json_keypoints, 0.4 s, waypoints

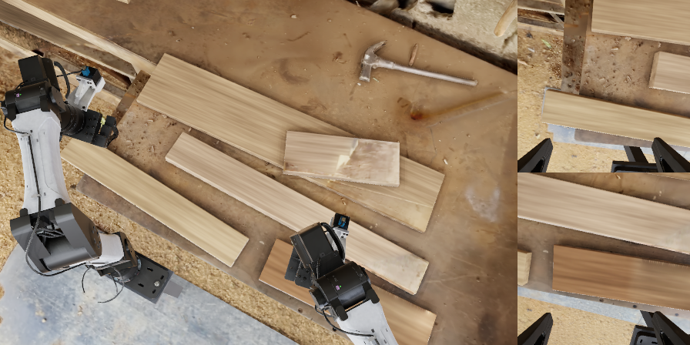R 185 -91 169, 24 8 -97, 18 -98 -4, 95. L 225 484 180, 29 -2 -96, 15 -99 6, 95. Camera 24 -32 1144, 28 15 -95, 47 -88 0
{"right": {"points": [156.7, -100.2, 285.2, 174.5, -34.4, 171.0, 195.5, -147.0, 166.9]}, "left": {"points": [190.7, 486.0, 295.1, 233.7, 427.3, 183.8, 216.8, 540.4, 176.5]}}

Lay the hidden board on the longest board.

{"right": {"points": [133.6, 38.9, 227.3, 144.7, 110.8, 116.1, 165.8, -1.2, 104.7]}, "left": {"points": [179.7, 556.9, 230.3, 215.3, 490.7, 120.6, 196.6, 602.9, 106.7]}}
